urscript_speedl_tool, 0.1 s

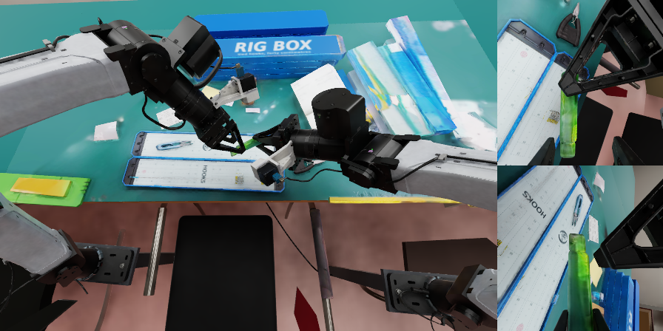R 11 421 236, -81 47 34, -27 -83 49, 20. L -41 396 217, 58 78 -23, 38 -51 -77, 50. Camera 551, -3 92 38, 100 3 0

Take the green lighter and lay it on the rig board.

speedl(in_tool([0.000, 0.000, 0.000, 0.00, 0.00, 0.00]), a=5) # right
rq_move(255) # right
speedl(in_tool([0.005, 0.001, -0.004, -0.03, -0.01, -0.03]), a=5) # left
rq_move(121) # left
